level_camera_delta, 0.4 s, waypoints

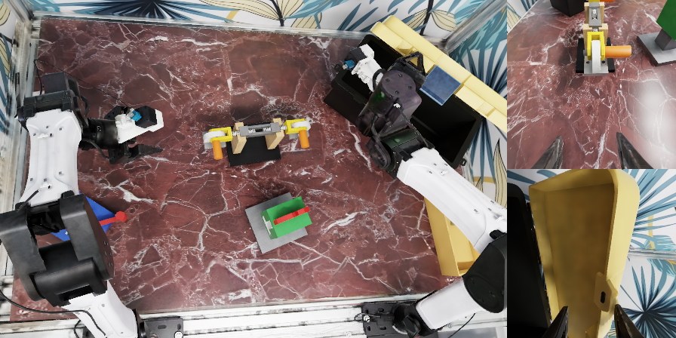R 435 604 389, 60 12 79, 2 -99 13, 42. L -79 749 248, 80 57 17, 20 2 -98, 51. Camera 857, 17 96 24, 98 -17 0

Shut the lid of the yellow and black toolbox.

R501495499504501503499 L500500500500500500499
